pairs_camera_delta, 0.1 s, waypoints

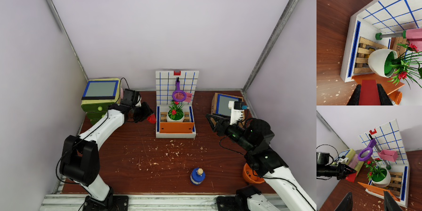R 227 46 690, -57 -51 65, 75 0 66, 44. L -43 43 867, 54 11 83, 73 -55 -40, 22. Camera 883, -1 -63 -78

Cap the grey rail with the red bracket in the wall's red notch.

R: position x=-15 y=-9 z=-11 rotation rx=-0.6 ry=-3.1 rz=+7.1 grip=+1 | L: position x=+39 y=-30 z=-53 rotation rx=+7.0 ry=+10.2 rz=-7.8 grip=-11
